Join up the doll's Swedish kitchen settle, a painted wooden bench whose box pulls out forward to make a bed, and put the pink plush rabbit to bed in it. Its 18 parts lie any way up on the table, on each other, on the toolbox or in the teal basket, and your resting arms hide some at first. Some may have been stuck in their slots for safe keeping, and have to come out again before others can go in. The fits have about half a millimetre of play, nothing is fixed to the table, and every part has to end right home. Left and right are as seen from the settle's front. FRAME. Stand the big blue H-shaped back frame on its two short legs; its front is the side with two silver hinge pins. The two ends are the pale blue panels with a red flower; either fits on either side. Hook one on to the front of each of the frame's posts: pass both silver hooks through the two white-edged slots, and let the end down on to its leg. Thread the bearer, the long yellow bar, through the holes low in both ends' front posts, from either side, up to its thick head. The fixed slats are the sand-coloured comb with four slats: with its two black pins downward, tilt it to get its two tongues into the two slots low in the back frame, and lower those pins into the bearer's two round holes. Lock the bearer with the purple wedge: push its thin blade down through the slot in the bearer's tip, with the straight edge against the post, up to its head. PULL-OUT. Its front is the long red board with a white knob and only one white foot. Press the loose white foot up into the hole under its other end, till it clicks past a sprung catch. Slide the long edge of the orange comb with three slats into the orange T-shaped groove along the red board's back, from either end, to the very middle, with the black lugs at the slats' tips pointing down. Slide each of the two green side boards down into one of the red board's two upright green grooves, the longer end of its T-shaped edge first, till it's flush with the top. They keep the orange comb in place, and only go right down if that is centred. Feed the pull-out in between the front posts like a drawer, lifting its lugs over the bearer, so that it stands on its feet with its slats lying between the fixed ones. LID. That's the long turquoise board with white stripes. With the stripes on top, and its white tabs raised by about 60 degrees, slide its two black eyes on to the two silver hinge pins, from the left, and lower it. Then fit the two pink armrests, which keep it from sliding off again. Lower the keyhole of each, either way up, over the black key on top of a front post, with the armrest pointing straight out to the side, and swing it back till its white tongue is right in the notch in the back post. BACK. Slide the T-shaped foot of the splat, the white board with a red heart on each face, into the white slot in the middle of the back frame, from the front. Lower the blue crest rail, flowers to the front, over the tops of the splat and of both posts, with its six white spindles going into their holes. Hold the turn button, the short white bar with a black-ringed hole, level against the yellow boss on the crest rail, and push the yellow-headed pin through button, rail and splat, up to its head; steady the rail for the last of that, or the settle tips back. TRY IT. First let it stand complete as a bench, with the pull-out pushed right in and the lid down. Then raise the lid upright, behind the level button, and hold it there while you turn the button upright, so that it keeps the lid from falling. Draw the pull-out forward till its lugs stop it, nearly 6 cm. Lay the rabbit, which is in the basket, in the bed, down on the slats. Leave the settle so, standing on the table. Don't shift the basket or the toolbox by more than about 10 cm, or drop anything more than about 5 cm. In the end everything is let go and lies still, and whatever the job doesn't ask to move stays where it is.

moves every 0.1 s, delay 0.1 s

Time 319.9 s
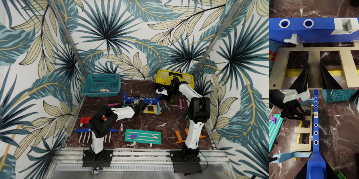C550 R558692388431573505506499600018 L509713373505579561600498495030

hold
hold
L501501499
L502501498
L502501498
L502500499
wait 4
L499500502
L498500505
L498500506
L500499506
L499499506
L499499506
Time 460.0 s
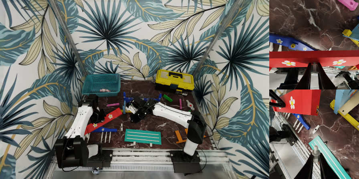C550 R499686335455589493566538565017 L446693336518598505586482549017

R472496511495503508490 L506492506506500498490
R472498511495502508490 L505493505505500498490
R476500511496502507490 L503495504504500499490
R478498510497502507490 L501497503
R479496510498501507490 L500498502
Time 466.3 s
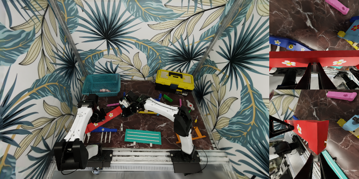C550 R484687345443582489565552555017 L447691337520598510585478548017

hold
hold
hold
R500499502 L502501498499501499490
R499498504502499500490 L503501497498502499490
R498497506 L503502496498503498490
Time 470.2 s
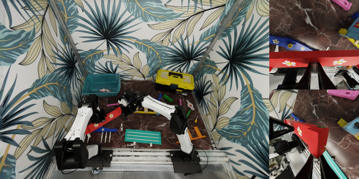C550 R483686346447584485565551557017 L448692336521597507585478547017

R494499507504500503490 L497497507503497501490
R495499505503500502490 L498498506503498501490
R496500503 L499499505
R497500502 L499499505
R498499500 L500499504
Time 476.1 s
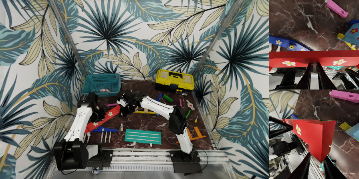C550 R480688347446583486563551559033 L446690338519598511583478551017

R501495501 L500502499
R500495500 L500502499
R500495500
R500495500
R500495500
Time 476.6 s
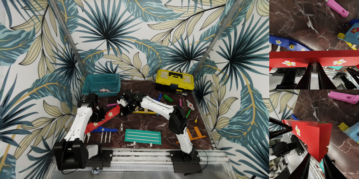C550 R481688347446583487563550559033 L446691338519598511583479551017

R500495500
R500495500
R500497500
hold
hold
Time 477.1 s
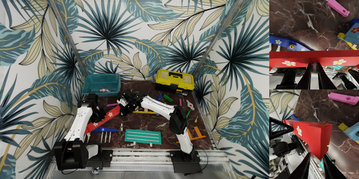C550 R481687347446583487563551559033 L446691338519598510583479551017

hold
R506492502
R512484505
R517477505
R517472504
R517467507504498503500
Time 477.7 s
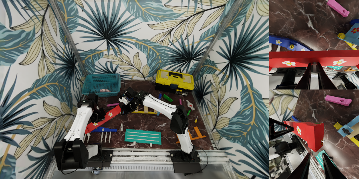C550 R485683350446583488565550557033 L446691338519598510583479551017

R517466511506497504500
R518465515508497504500
R512475511506497503500
R513478512507496502500 L505497498502505499490
R516479514508496502500 L510495496503511499490
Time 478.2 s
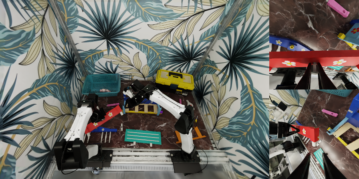C550 R491670356442581496564549560033 L446691338518598511583479551017

R521475519510497502500 L514493493504515498490
R516480515509497502500 L513493494504513498490
R518480518510497501500 L514492492504513498490
R520483520511497500500 L516492491504514497490
R525483525512498499500 L518491490504517496490
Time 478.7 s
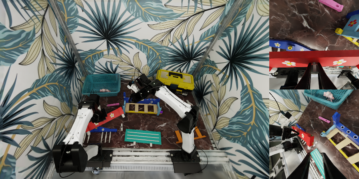C550 R499661363439579504562544565033 L449690337519597512590477538017

R519489518509498499500 L514493492503513496490
R522491520510498498500 L515493492503513496490
R524494522510497497500 L517492491503515496490
R528494527511497496500 L519490490504517496490
R521496521509498497500 L515492491503513496490
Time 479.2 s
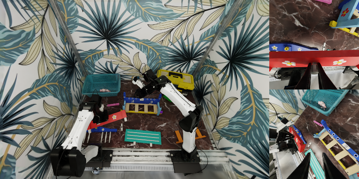C550 R508657371440579512563537569033 L453688334523597513595475521017

R522501522509498496500 L515491492503513496490
R524508522508497494500 L516491492504514496490
R529508525509497494500 L519489491505517496490
R522508520507497495500 L516490493504513496490
R524510521506498494500 L516490493504513495490
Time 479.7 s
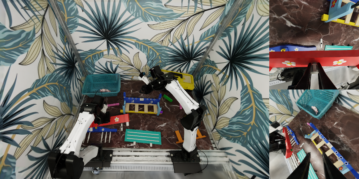C550 R520655381443580521565527571033 L458686332526596513596474504017

R525513520506497494500 L516490493504514495490
R530515523507497493500 L519488492505517495490
R523515518505497494500 L516489493505514495490
R525518519505498493500 L517488493505514495490
R526519519505497493500 L517487494505514495490
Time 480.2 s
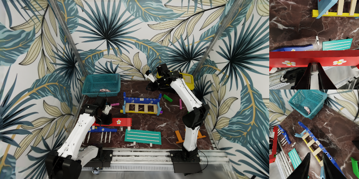C550 R532656388448581528567518572033 L462684329529595512595472487017

R531521522505497492500 L520486493506517494490
R523517517504497494500 L516487495505513494490
R526520518504497493500 L516485495506513494490
R526525517503497493500 L518484495506515494490
R532528519503497492500 L521483493507517494490
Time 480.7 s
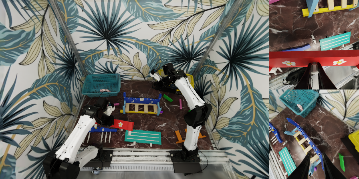C550 R543659394454582533568509573033 L465683327532594510592472472017

R523524515502497493500 L517484496506513494490
R525525516502497493500 L517483496506513494490
R525530515501496493500 L518482496507514493490
R530537516500496492500 L521481494507517493490
R523533513499497493500 L518482496506514493490
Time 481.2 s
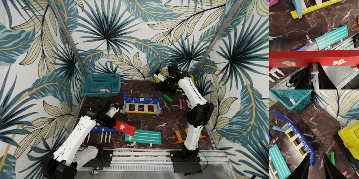C550 R554663399459584536568502573033 L470681324535593509585472455017

R524537514498497493500 L518482496506514493490
R523543513497496493500 L519482495507515493490
R528552514495496493500 L521481493507517492490
R521547511495497494500 L518482495506513492490
R521548510495497494500 L518481496507513492490
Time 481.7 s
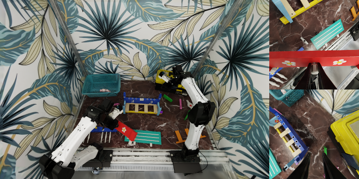C550 R566670402465586537568497573033 L474679322539592507575472440017

R520549508495496494500 L519481495507515492490
R524555508494496494500 L522480494508517491490
R518549506494497495500 L519481497507513492490
R520551505493497495500 L519481496507514492490
R519552504493497496500 L521480496508515491490
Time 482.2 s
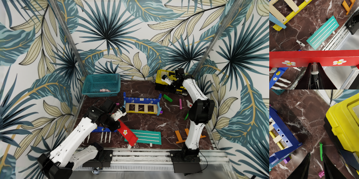C550 R575680405469589534568495574033 L478678319541591504565474428017

R520556503493497496500 L522479496508516490490
R517553501492497496500 L520481497507513491490
R514549499492497497500 L519480499507512491490
R510543499493496497500 L518481499506511491490
R509542498494497498500 L518481499506510491490
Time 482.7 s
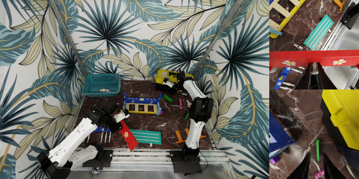C550 R582691406472591531567495574033 L481676317544590502553476418017

R508542497493497498500 L517483499505509491490
R507540496493497498500 L516484499504509491490
R505537496493497499500 L515483501504508491490
R504536495493498499500 L515483501504507491490
R504535495493498499500 L515484501504507492490
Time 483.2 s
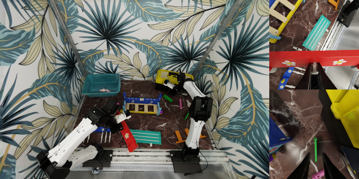C550 R585696406473592529566495575033 L483675316546589501546477414017

R504536494493498499500 L515485500504506492490
R504536494493498499500 L515484500503506492490
R503534494493498499500 L514485501503505492490
R501531494493498499500 L513485501503504492490
R500529494493498500500 L513486501503504493490
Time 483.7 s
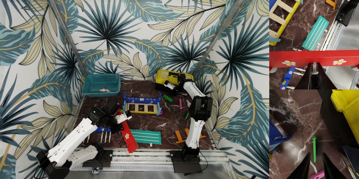C550 R587699407474592529566495575033 L484674316547588501542478412017

R500528494493498500500 L512486501502504493490
R499527494493498500500 L512486502502503493490
R499527494493498500500 L511486502502503493490
R499522494495498500500 L510488502502502494490
R499512495497499500500 L507492501501502495490
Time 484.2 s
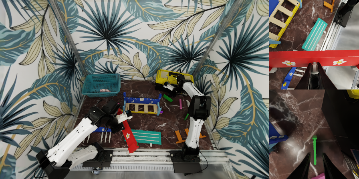C550 R587704406474593525565498576033 L486672316550587501540478411017

R499504497 L504496500
L502498500
hold
hold
hold
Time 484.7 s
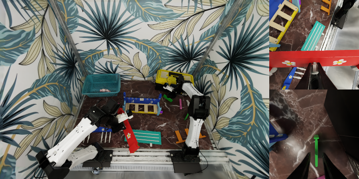C550 R587706405474594523565499576033 L487670316553585500537477410017

hold
R496509502
R493516504500499501500
R491521505
R493517504
R492515503
R491511504
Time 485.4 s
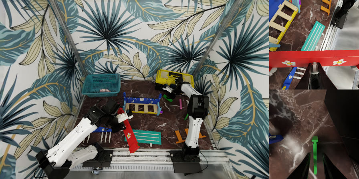C550 R587711406474594523565500576033 L487670316553585500537477410017

R491511504501499501500
R491512503
R491512502
R492509502
R492509501
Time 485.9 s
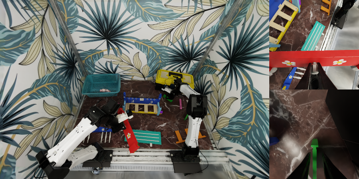C550 R586714408474593524564498577033 L487670316553585500537477410017

R493509501
R493508500
R494506500
R494504499
R494503499
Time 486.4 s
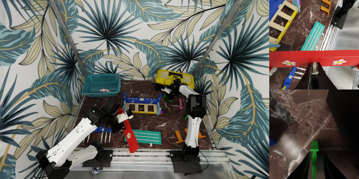C550 R585716408473593524563498577033 L487670316553585500537477410017

R494503499
R494503499
R495503499
R497502499
hold
hold
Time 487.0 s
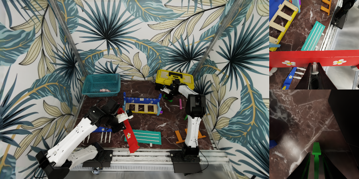C550 R584717408473593523564499577033 L487670316553585500537477410017

R500500500500500500467
R500500500500500500467
R500500500500500500486
R500500500500500500494
R500500500500500500494
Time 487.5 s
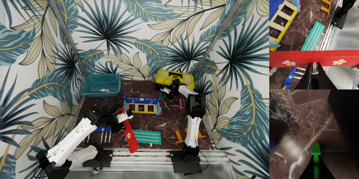C550 R584717408473593523564499577008 L487670316553585500537477410017

R500500500500500500494
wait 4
R500491500
R500482499
R500474500
R500465502
R495452504506498501494
R490444503509497502494
R486438501512496503494
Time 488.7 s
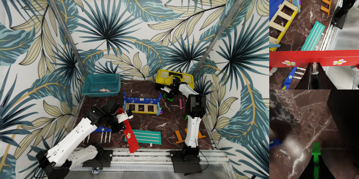C550 R583713408473594522564501577008 L487670316553585500537477410017

R483429503515495503494
R482427503516495503494
R483432501514494503494
R483436499514494504494
R482435498514494504494
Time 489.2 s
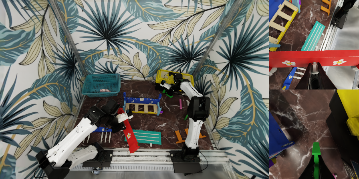C550 R577696407469590530560494580008 L487670316553585500537477410017

R482431496515493504494
R480429494516492504494
R479429493516492504494
R479429492517492504494
R485442494514494503494
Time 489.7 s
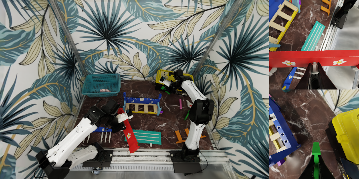C550 R570681405463585537555488582008 L487670316553585500537477410017

R484444491513493503494
R482443489513492504494
R478438485514490505494
R482444487514492504494
R481442485514491504494
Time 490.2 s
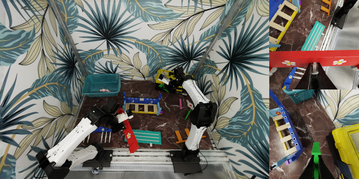C550 R563669402456580541549484585008 L487670316553585500537477410017

R479443483514491505494
R475442480514489505494
R481449483512491505494
R480449481512490505494
R478450478512489506494
